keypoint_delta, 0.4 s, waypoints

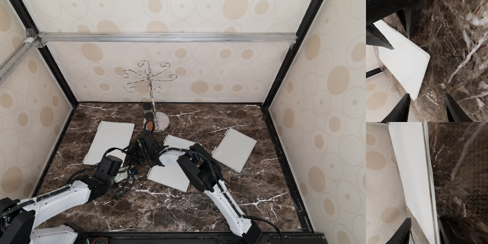R -260 860 513, -83 50 26, 47 86 -17, 39. L -302 831 402, -18 75 64, 17 66 -73, 49. Camera 886, 1 77 64, 100 -1 0

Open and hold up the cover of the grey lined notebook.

R480488503500498501505505498 L500500500501503497499497503
